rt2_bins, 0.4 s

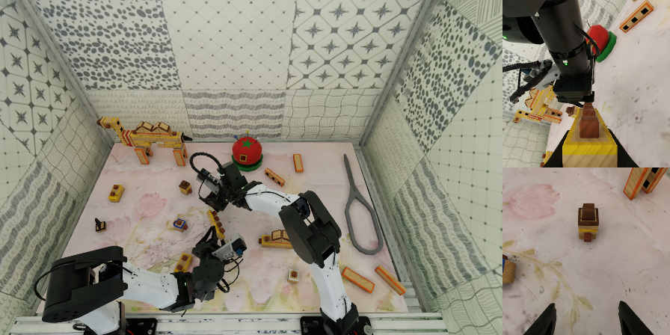R 413 78 72, 38 64 -67, 88 -48 3, 58. L 249 42 116, 99 -7 -15, -16 -53 -83, 31. Camera -107 -68 869, 63 0 -77, -1 -100 0

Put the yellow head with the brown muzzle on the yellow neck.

0 139 148 112 141 129 127 92 128 128 128 128 128 128 255
